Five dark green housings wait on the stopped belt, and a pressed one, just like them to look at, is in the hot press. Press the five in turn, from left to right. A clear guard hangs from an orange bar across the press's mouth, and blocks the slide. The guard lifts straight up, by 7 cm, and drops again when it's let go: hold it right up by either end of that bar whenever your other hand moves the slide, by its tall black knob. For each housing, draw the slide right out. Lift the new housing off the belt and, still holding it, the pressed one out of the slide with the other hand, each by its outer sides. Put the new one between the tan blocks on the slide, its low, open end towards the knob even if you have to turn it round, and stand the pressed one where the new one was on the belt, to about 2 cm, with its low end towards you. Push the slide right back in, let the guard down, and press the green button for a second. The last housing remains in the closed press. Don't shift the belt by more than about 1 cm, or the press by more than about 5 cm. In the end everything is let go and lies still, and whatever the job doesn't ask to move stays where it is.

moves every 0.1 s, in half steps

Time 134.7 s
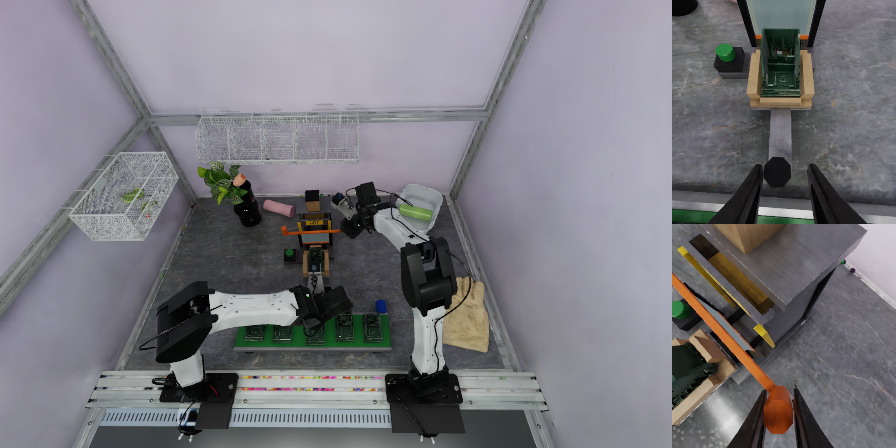C551 R504694406451577542565500576020 L484705349496571571600500506041

R497498503501500501480 L492500509
R500498506503502500483 L494498506
R501498507503502500483 L497496503
R501498507503502500483 L499498501
R500498506
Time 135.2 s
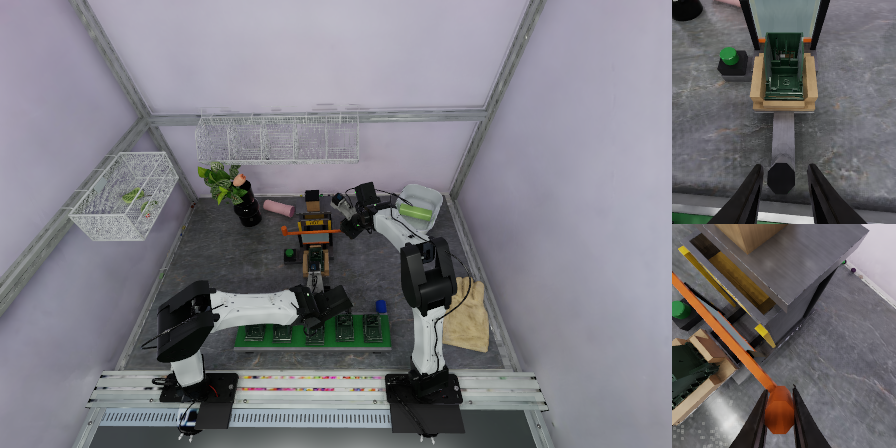C551 R504694406451577542565500576018 L483706350494570572600502507041

R500498506
R503498500499502499490
R506496494496502499490
R507472490493502499490 L501496501
R507448487491502497490 L501496501
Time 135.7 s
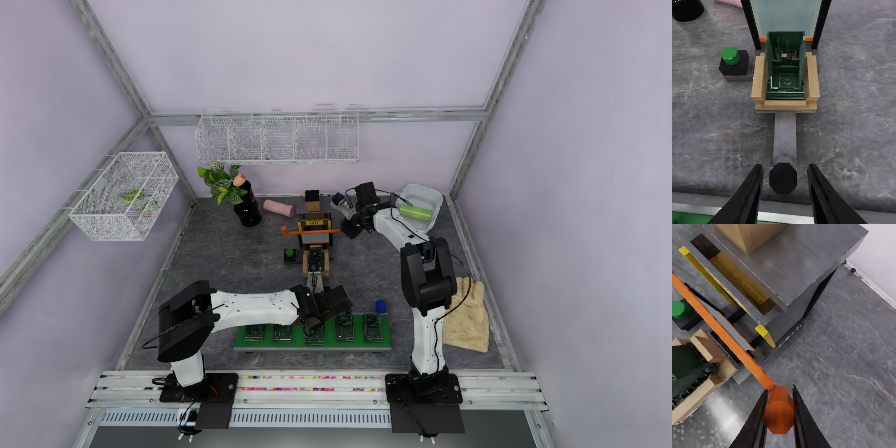C551 R504693406452577542565500576018 L483706350493570571600503507041

R506414489491502497490 L503496500
R506394491494502500490 L503498500
R503398500500502503490
R500410506504502504490
R499438507504502504490
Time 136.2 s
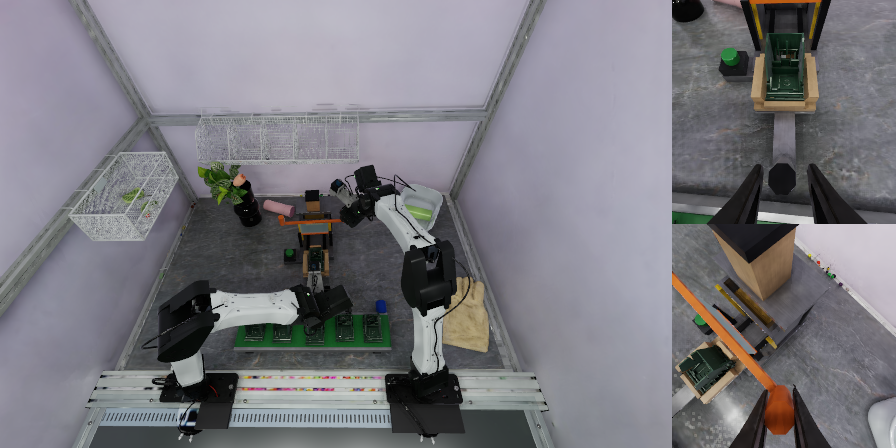C551 R504680406453578541565500576018 L483706350493570571600503507041

R500456508504502504490
R500468508504502504490
R500472508504502504490
R500474508504502504490
R500474508504502504490
